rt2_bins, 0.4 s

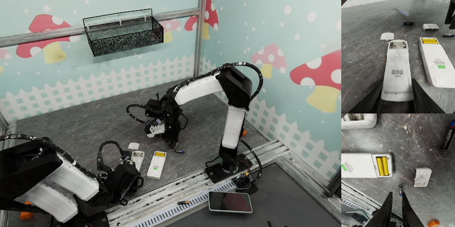R 181 -125 56, -1 -1 -100, 80 -60 0, 18. L 141 77 13, 69 -46 -56, -57 -82 -1, 52. Camera -416 156 759, 71 -33 -63, -43 -90 -1

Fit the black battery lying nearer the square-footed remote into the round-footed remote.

0 128 124 114 128 128 129 202 128 128 128 128 128 128 222
